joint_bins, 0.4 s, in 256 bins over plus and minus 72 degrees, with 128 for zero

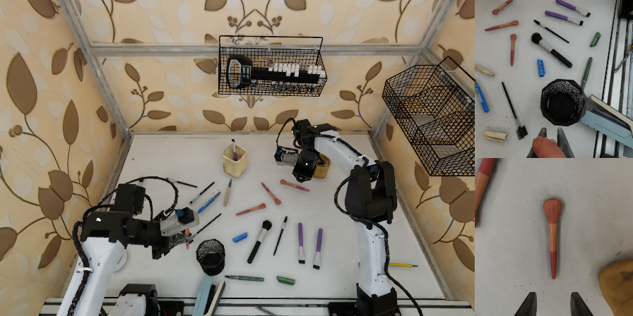R joints 16 127 112 -69 2 -49, 440 -183 82, 10 0 -99, 91 -41 9, 30. L joints -1 48 50 -73 44 67, 148 187 201, 21 -69 -69, -96 -27 -3, 11. Camera -141 44 857, 66 1 -75, 1 -100 -1

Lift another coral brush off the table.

128 128 127 129 128 128 82 129 128 128 128 128 128 0
